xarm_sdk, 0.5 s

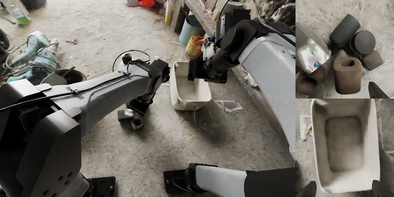R 340 -247 198, 37 -7 -93, -17 -99 0, 78. L 298 -19 77, 18 9 -98, 85 -52 11, 63. Camera 60 -10 557, 48 -8 -87, -8 -100 4
right.set_servo_cartesian([339.9, -247.3, 198.4, 179.9, -22.0, -9.8])
right.set_gripper_position(717)
left.set_servo_cartesian([297.9, -19.1, 76.7, 173.8, -9.7, 59.5])
left.set_gripper_position(577)

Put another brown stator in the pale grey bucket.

right.set_servo_cartesian([339.9, -247.3, 198.5, 179.9, -22.0, -9.8])
right.set_gripper_position(730)
left.set_servo_cartesian([302.9, -14.3, 44.8, 174.0, -10.1, 59.0])
left.set_gripper_position(567)
